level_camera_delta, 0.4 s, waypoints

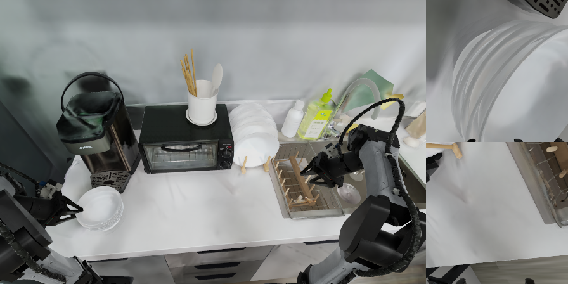R 333 603 412, -46 86 22, 77 51 -39, 42. L -419 703 324, 49 82 29, 70 -57 43, 27. Camera 813, 3 73 68, 100 -3 0

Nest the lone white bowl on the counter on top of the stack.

R500500500500500501501 L485459487499501502502
